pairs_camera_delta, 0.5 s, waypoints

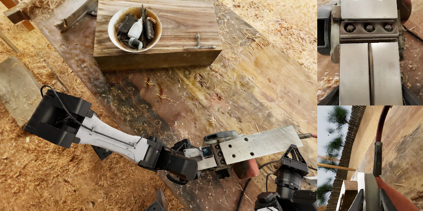R 453 151 583, 47 -74 49, 20 63 75, 26. L 133 203 638, 68 22 70, 17 88 -44, 87. Camera 748, 2 -30 -95

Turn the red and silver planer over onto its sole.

R: position x=+32 y=+22 z=+1 rotation rx=-8.2 ry=+2.7 rz=+8.8 grip=-11 | L: position x=+28 y=-6 z=-29 rotation rx=-16.8 ry=+6.3 rz=+1.2 grip=-11
